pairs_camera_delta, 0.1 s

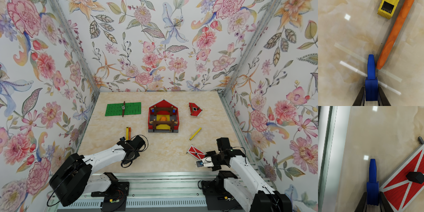R 280 349 823, -39 47 79, -19 -88 42, 16. L -183 321 849, -15 42 89, 86 -39 33, 15. Camera 872, 1 -65 -76

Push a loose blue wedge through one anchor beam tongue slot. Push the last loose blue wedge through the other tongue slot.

R: grip=-16 | L: position x=+0 y=-2 z=-1 rotation rx=+0.2 ry=+0.0 rz=+0.0 grip=-15
